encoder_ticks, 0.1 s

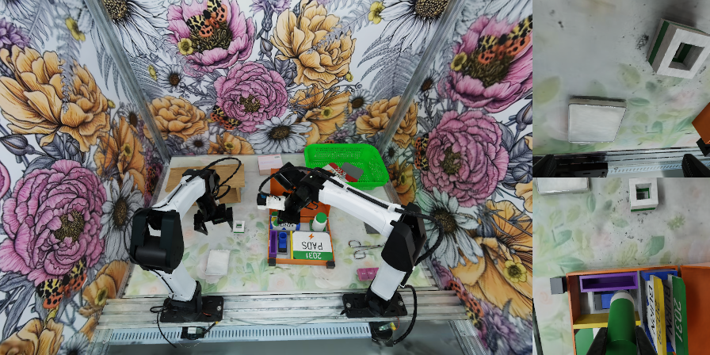R joints 45 101 92 -64 -13 -35, 245 6 183, 4 37 -93, 99 -14 -2, 21. L joints -9 96 73 -77 12 -17, 247 232 114, -20 -18 -96, 18 -97 14, 94. Camera -155 65 881, 65 -2 -76, -2 -100 0
2563,3198,3096,1320,1898,1655,21,1947,3144,2877,1174,2184,1850,94

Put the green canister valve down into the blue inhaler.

2589,3222,3116,1240,1991,1640,0,1939,3212,2853,1193,2118,1924,95
